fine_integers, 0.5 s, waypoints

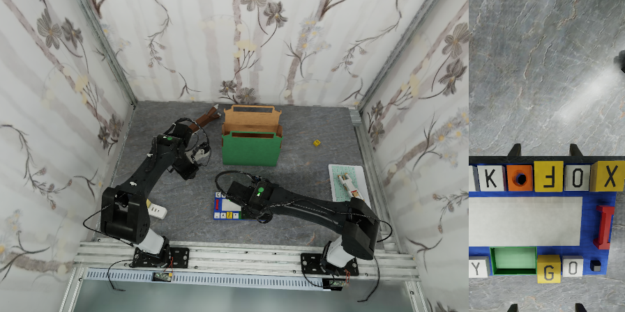R 151 -31 97, 16 0 -99, 1 -100 0, 38. L 293 221 115, 11 -13 -99, -72 -70 2, 34. Camera -122 33 974, 50 2 -86, 4 -100 0
15148,-3122,9661,31273,225,2576,3796,29328,22096,11539,28131,-11844,2299,3371

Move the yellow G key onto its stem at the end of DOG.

15323,-3343,7950,31181,225,2535,3800,29328,22097,11539,28143,-11834,2301,3378
